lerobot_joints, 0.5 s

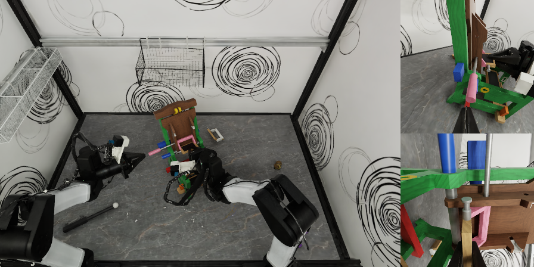R joints 37 100 46 38 10 -87, 404 -28 162, 86 44 -26, 23 12 97, 8. L joints -3 88 34 34 51 0, 363 158 172, 55 -81 -19, -77 -58 27, 3. Camera -125 -53 897, 64 -1 -77, -1 -100 1
{"right_j1.pos": 37.1, "right_j2.pos": 99.8, "right_j3.pos": 46.2, "right_j4.pos": 37.9, "right_j5.pos": 9.8, "right_j6.pos": -87.1, "right_grip.pos": 8, "left_j1.pos": -3.1, "left_j2.pos": 87.5, "left_j3.pos": 33.7, "left_j4.pos": 34.3, "left_j5.pos": 51.4, "left_j6.pos": -0.3, "left_grip.pos": 3}

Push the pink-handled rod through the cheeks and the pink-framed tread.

{"right_j1.pos": 37.1, "right_j2.pos": 99.8, "right_j3.pos": 46.2, "right_j4.pos": 37.9, "right_j5.pos": 9.8, "right_j6.pos": -87.1, "right_grip.pos": 0, "left_j1.pos": -3.9, "left_j2.pos": 88.1, "left_j3.pos": 34.3, "left_j4.pos": 34.6, "left_j5.pos": 51.8, "left_j6.pos": -0.1, "left_grip.pos": 4}
